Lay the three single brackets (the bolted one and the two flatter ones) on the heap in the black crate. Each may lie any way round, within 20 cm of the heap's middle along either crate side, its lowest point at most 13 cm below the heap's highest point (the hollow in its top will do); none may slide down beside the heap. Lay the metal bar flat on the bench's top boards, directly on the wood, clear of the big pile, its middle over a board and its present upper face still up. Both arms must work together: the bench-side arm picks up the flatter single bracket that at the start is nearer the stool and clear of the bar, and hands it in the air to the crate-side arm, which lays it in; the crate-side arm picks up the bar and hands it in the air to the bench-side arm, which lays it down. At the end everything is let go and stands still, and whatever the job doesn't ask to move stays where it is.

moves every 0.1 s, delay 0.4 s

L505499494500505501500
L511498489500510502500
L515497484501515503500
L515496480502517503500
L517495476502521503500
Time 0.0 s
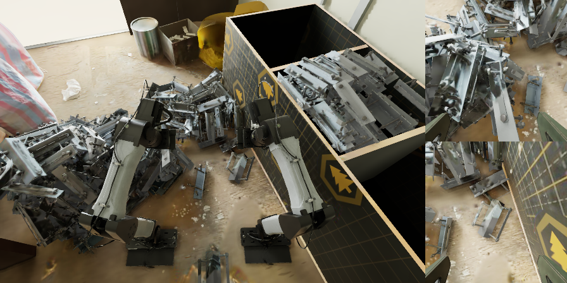C556 R538668366499589545600499503092 L452669363499589546600501500093

L520495473502524504500
L522498471501527504500
L521500471501528504500
R494504491501496498500 L520501471501528504500
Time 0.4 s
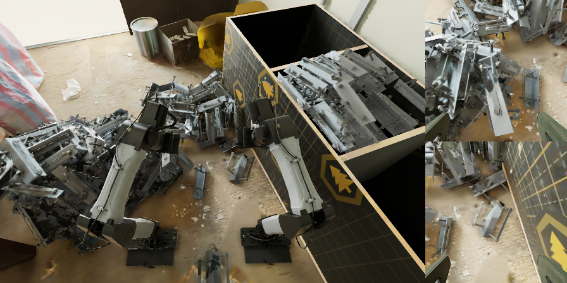C556 R538668366499589545600499503092 L456669360503589546599504487093

R489508483502492495500 L520502471501528504500
R484511474504487493494 L519503471501528504500
R485508471508485492494 L518505472500528504500
R487511470508484491490 L518506472500528504500
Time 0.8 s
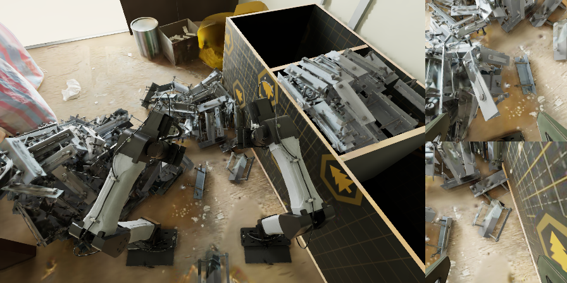C556 R537669366499590544600499503092 L462668351511589545592508462093

R490515472508484490492 L518507472499528504500
R491521479506485490487 L517508472499528504500
R493525484504485491490 L517508472499528503500
R494528497498489495486 L516509472499528503500
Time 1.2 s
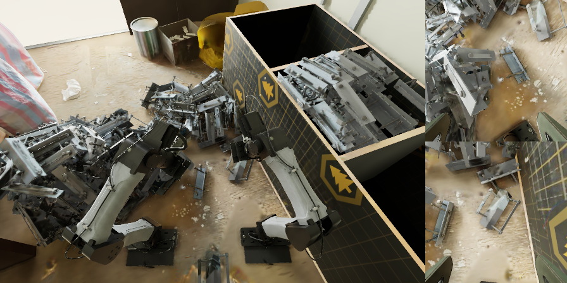C556 R531675357498590544598494518086 L468670343519589541578511438093

R495529506494492497490 L516510471498528503500
R496527519490497502488 L515511471498528503500
R498527526486501506492 L515512471497528502500
R500523531486504510491 L513512472497528502500
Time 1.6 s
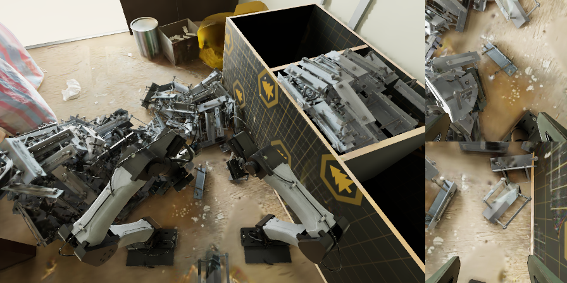C556 R527686349498590544592485536067 L474673334526591532554513417093

R500518533487504513495 L513512472498528502500
R501512536491506515493 L513512471498528501500
R501506540494507516495 L513512471498528501500
R502504541495508516494 L513512473498528500500
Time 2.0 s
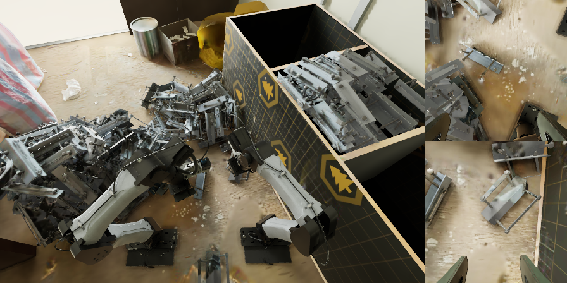C556 R528697356497595530594492534053 L479677326530593521529512405093

R503505542496509516500 L513512474498528500500
R503509540496511515494 L513513473498529499493
R502511539496513514495 L513514473497529499493
R494513532496514510494 L513515472497529499493
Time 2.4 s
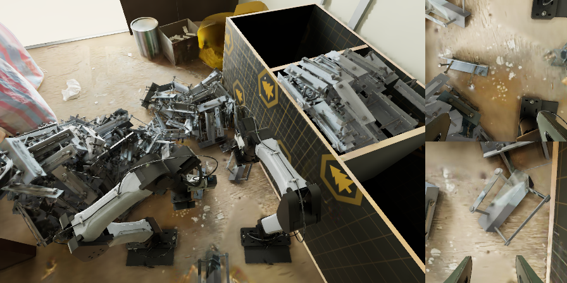C556 R532705365490598518597505523046 L482682319530595511504510401093

R487515527495516506500 L513515471496529499500
R477513516496515500500 L513516471496529500500
R468511508497513495500 L514516471496528500500
R462507499500511491500 L515516472497528500500
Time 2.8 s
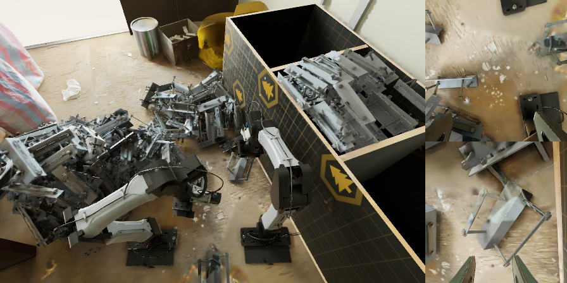C556 R535712376481598510598519508039 L485687312530596500477507403085

R464505496503511488500 L515515472497528500500
R468504492506510486500 L514516472497528500500
R470505487507510485500 L513516471497528500500
R473505481509509485500 L512517470497528500500
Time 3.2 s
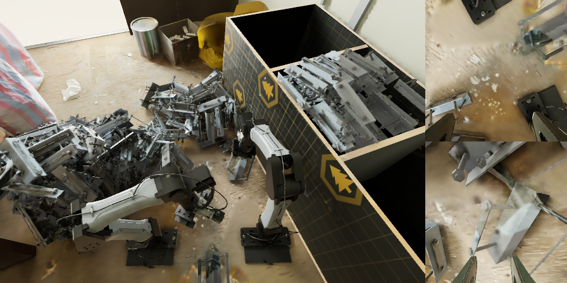C556 R525720376483599503598517495037 L489693303526596488447503415083

R475502480511509486500 L511517470496528499500
R477497479515509487500 L509518470496528499500
R477492481518508489500 L508518469496528499500
R478487481521507492500 L506519468496528500500
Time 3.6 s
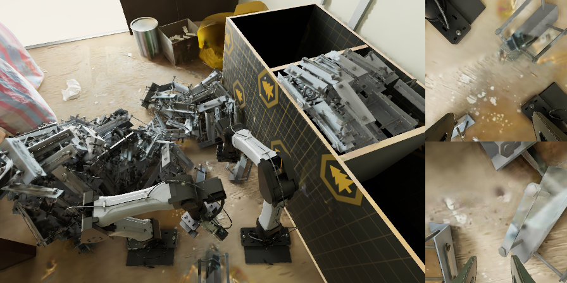C556 R512722370497600507600504492037 L494699295519596480426501433083

R479483482523506494500 L505520467496528500500
R481481480525506497500 L502521466496528499500
R481480480526505499500 L501522466495528499500
R481478479527504502500 L498523467495527500500
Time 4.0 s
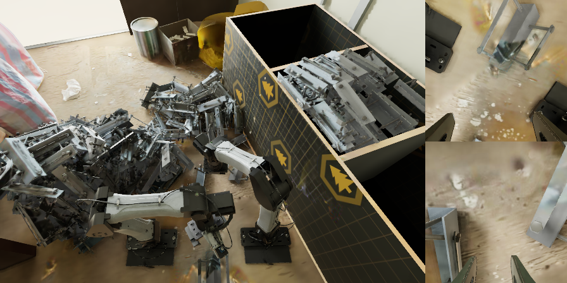C556 R504725361510598515599492491037 L497704288513596475412500453083

R482478482527504504500 L498523469495524500500
R489480491522504505500 L497516477496518500500
R493482497518504506500 L497515482497511500500
R495483499516504506500 L498516485497507499500
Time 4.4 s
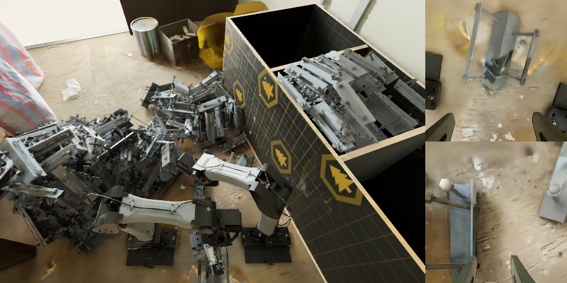C556 R495722349515592536599488491037 L499713277504595470401499483083

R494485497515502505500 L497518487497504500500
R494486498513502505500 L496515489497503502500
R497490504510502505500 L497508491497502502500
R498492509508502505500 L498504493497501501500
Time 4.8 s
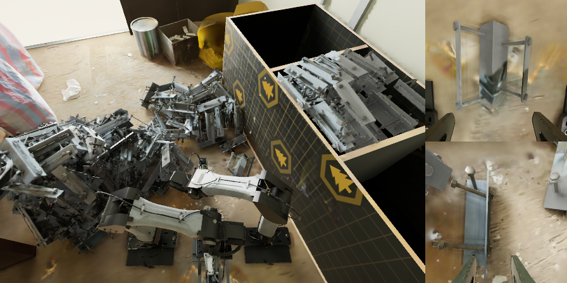C556 R491720344513586550599492489037 L499719272501595469400500497083

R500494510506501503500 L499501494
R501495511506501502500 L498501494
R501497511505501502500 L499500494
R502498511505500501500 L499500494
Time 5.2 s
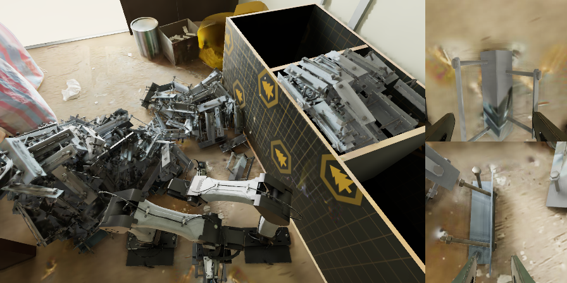C556 R490720343511583555599495488037 L498722271499595468400499499083

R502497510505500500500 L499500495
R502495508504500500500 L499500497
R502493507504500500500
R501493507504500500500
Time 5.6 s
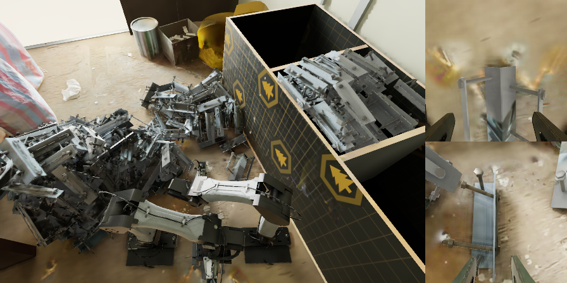C556 R489722344509582556599498488037 L498722270499595467400499499083

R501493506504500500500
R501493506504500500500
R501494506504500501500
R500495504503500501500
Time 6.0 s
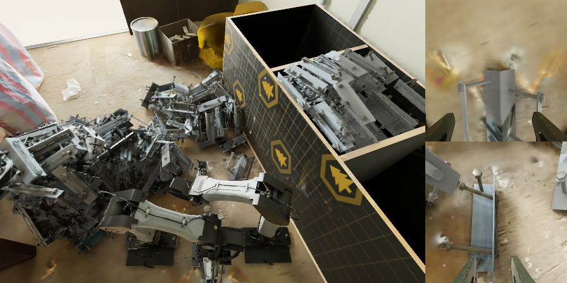C556 R490722344509582556599497488037 L498722269499594466400499500083

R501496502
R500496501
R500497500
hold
